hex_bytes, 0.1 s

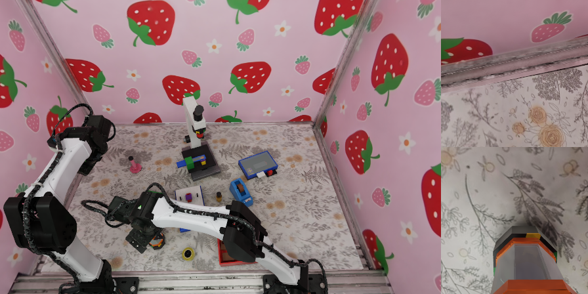R -235 777 281, -19 97 13, 57 0 82, 84. L -497 665 476, -69 71 15, 20 -1 98, 42. Camera 884, 0 77 64, 100 1 0

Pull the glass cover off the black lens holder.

8008008008008008001D48008008008008008008D8
